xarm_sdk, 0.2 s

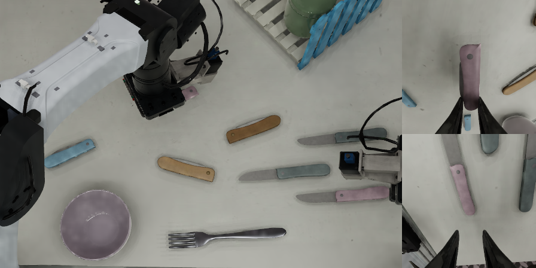R 186 -307 59, 2 -1 -100, 99 -12 2, 35. L 320 85 54, -3 3 -100, -89 -46 2, 23. Camera -2 -3 853, 32 1 -95, 1 -100 -1
right.set_servo_cartesian([185.6, -306.7, 59.2, 178.9, 0.4, 83.0])
right.set_gripper_position(318)
left.set_servo_cartesian([320.0, 84.7, 54.2, 179.0, 2.3, -62.9])
left.set_gripper_position(203)

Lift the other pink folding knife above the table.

right.set_servo_cartesian([185.5, -306.7, 59.2, 179.1, 0.4, 83.0])
right.set_gripper_position(325)
left.set_servo_cartesian([300.5, 58.1, 56.1, 179.8, 0.7, -48.5])
left.set_gripper_position(0)
